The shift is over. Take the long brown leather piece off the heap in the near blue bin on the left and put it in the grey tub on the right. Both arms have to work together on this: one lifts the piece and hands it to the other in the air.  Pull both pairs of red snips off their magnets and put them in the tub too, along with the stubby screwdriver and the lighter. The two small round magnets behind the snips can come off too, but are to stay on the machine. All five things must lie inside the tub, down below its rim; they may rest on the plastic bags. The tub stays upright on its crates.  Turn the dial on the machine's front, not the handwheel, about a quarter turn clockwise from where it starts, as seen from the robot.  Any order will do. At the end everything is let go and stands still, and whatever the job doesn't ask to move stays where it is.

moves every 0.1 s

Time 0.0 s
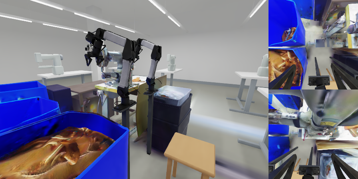C515 R493512607459587525555502583092 L416512496457587526554502584092

R502505501500502504500
R505509502501504508500
R508513503501507515500
R509508504504510522500
R507505506506511527500
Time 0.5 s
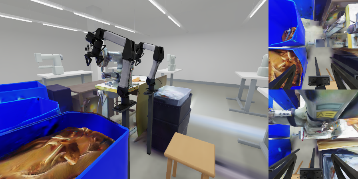C515 R498521608454585528562508578092 L416512496457587526554502584092

R503504508506510529500
R500503510506510530500
R498503511506509530500
R496502511506508530500
R495501512506508530500
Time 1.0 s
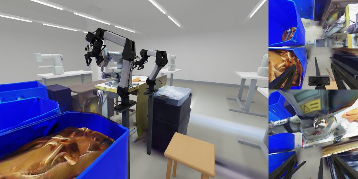C515 R503532610438568539570525567092 L416512496457587526554502584092

R492501514506507530491
R491501515505506531491
R489501518504506531484
R488500519504505531489
R485499520504505531483
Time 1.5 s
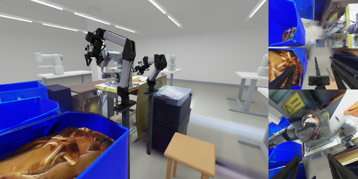C515 R503544614426549546567549556070 L416512496457587526554502584092

R486495520505504529488
R488487517507503524493
R490483517507502521488
R491485516506502519489
R493490513505502517495
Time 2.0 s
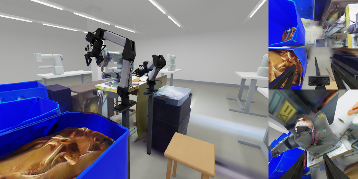C515 R499549619420532550557564551051 L416512496457587526554502584092

R494490511505502515500
R495486509506501512500
R495483508507501511494
R495486507506500511494
R495491506505500510500
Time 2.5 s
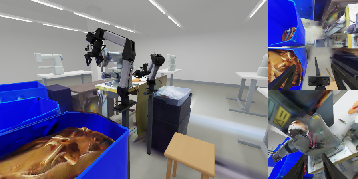C515 R499551622419524553552570548045 L416512496457587526554502584092

R496493505504500510500
R496487503505500508500
R497484503506499506500
R498483502506499504500
R498487500505499503500
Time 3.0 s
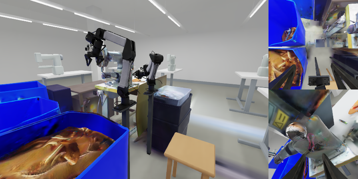C515 R498552624418519554549573548045 L416512496457587526554502584092

R498489500504499503500
R498490500504499503500
R498492499504499502500
R498495499
R499499498
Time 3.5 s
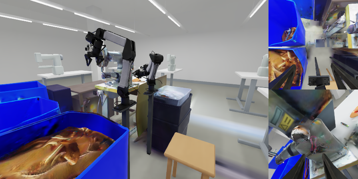C515 R498549624418515555547572551045 L416512496457587526554502584092

R499500498
R499501498
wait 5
R492502506
R486503510
R483503515
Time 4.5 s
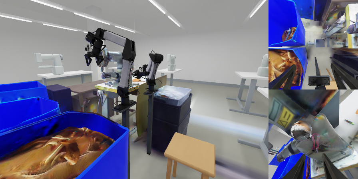C515 R494552622415517550545573551045 L416512496457587526554502584092

R489496519502503500500
R492486522505504501500
R492482523507505502500
R492486521505504502500
R492490520504504501500
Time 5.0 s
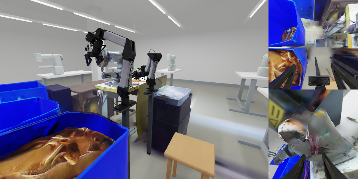C515 R490553625415518550545574550045 L416512496457587526554502584092

R493489520504504501500
R493488520505504501500
R493489519504504501500
R496490518504504501500
R497490516504504501500
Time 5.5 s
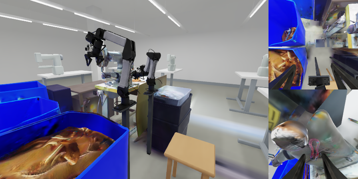C515 R488553627415518550546573551045 L416512496457587526554502584092

R499490514504504501500
R499490514503504501500
R499490513503503501500
R499490513503503501500
R500493511503503501500
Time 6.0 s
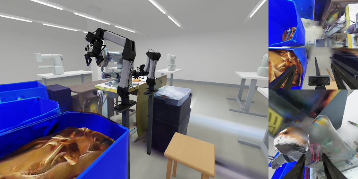C515 R488551629416516552546572552045 L416512496457587526554502584092

R501497507
R501499503
R500499501
R500499501
hold
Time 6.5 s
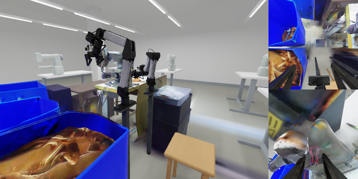C515 R488550631417515554547572551045 L416512496457587526554502584092

hold
hold
hold
R500500499499500500460
R500500499499499500460
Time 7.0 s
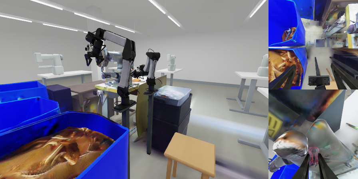C515 R488551631417515554547572551023 L416512496457587526554502584092

R500500499500499500477
R500499499500499500478
R500500500500500500478
R507499495
R514499491
R526498483
R538497477
R536500476
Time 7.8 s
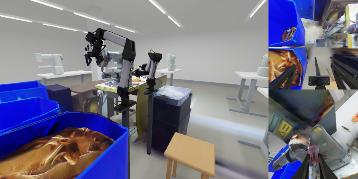C515 R497545629419511558547571552023 L416512496457587526554502584092

R534514474494498495490
R534526475487499491490
R537531476485500489490
R537536480481502487490
R536537485477503486490
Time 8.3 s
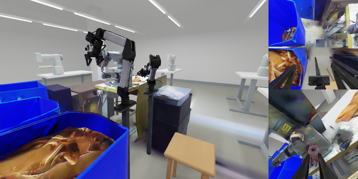C515 R513547626426522564558570542023 L416512496457587526554502584092

R522529487482501489490
R523527486482501489490
R527529486481503488490
R538526490480507486490
R540527490479508485490
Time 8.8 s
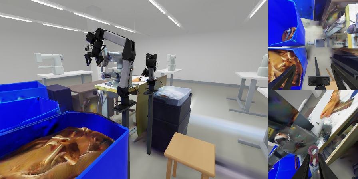C515 R527552627439544566572566523023 L416512496457587526554502584092

R526527487482504489490
R526528486482504488490
R530528487481506487490
R540524491481509485490
R543525492479510484490
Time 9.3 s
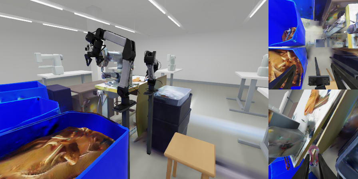C515 R541558628455565561583556501023 L416512496457587526554502584092

R529522489483506488490
R528523488482505489490
R532524489481506489490
R528520490484506491490
R530521492483506491490
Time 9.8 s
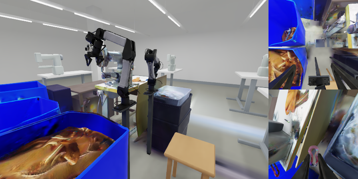C515 R554564629471580553589543483023 L416512496457587526554502584092

R532523492481505491490
R529521493482505492490
R530523494480505492490
R531524493479504493490
R529523494480504494490
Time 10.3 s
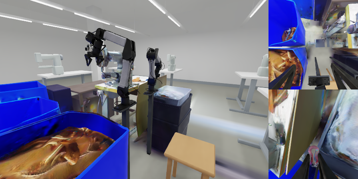C515 R566570633484590540591529470023 L416512496457587526554502584092

R530526493478504495490
R530527492477504495490
R528525492478503496490
R529527491476504496490
R529526490475504496490
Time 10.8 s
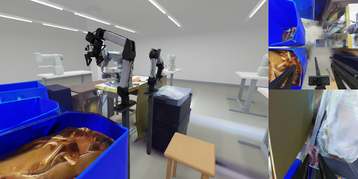C515 R579578640493597524590516460023 L416512496457587526554502584092

R526525489476504497490
R527527486475505498490
R528527484473505498490
R525526484474506499490
R522531481474506499490
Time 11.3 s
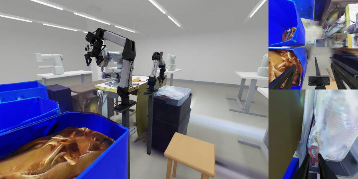C515 R593586647501600506589502454023 L416512496457587526554502584092

R518536477475506500490
R515536476476505501490
R509537474480504502490
R503534472483503502490
R499531473486502503490
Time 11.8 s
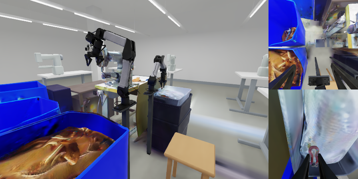C515 R599598647503600492587493452023 L416512496457587526554502584092

R500528476488502502490
R500525479490502502490
R500522480491502502490
R499520480491502502490
R499519480491502502490
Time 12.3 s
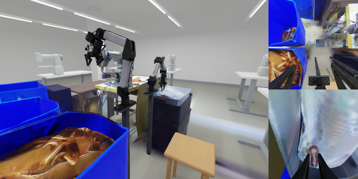C515 R600604647503600491587492451023 L416512496457587526554502584092

R498519479491502502490
R498519479491502503490
R498519478491502503490
R497517477490502503490
R496513478491502503490
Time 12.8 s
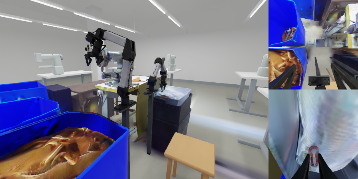C515 R601608647504599491587492451023 L416512496457587526554502584092

R496510478491501503490
R496509478491501503490
R496509478491501503490
R495509477490501503490
R495508478491501503490
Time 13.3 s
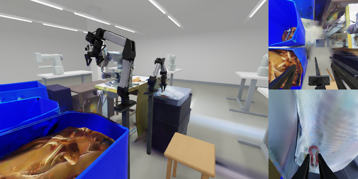C515 R601609646504599489587491451023 L416512496457587526554502584092

R494506481492501503490
R494503485494501502490
R495502489496500502490
R495502493497500502490
R496502495
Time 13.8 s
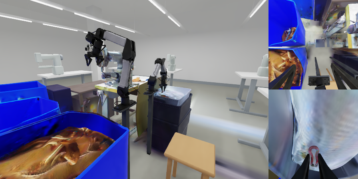C515 R600610643502599484587490451023 L416512496457587526554502584092

R497502496
R498501498
hold
hold
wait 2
R500500501500500500514
